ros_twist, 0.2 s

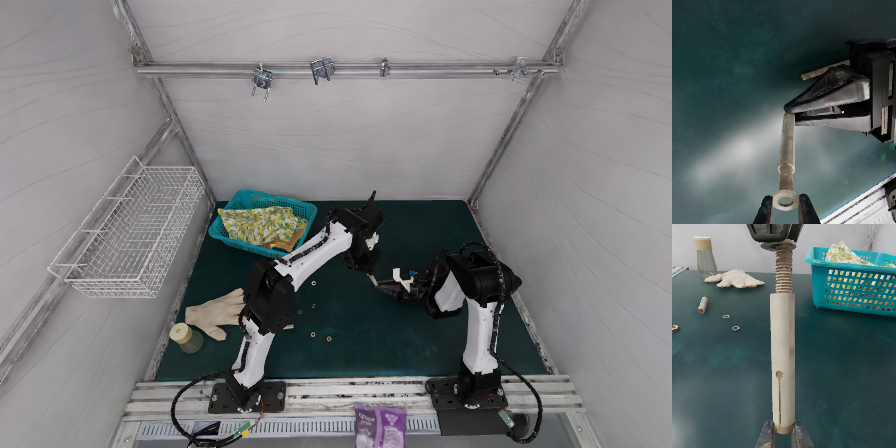R 304 -89 58, 16 98 -10, 99 -15 6, 10. L 302 -41 154, 0 -32 -95, -39 -87 29, 14. Camera -126 68 882, 65 -2 -76, -2 -100 1

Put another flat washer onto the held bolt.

right_twist: {linear: {x: 0.000, y: 0.000, z: -0.001}, angular: {x: 0.00, y: 0.02, z: 0.00}}
right_gripper: {position: 0.000}
left_twist: {linear: {x: 0.003, y: -0.003, z: 0.000}, angular: {x: -0.01, y: -0.01, z: 0.00}}
left_gripper: {position: 0.000}
